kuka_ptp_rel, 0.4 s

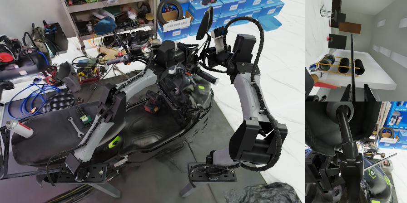R joints -9 81 75 -19 -33 -15, 432 -264 438, 83 42 -35, 46 -89 1, 12. L joints -43 147 136 13 15 -100, 504 -240 396, 53 -85 3, 13 12 98, 18. Camera -166 -31 950, 55 0 -83, -1 -100 -1

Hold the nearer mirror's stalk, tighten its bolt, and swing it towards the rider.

R: GRIP(0.0)
L: PTP_REL {A1 1.60, A2 3.44, A3 5.59, A4 -1.02, A5 8.17, A6 -0.14}
L: GRIP(19.0)
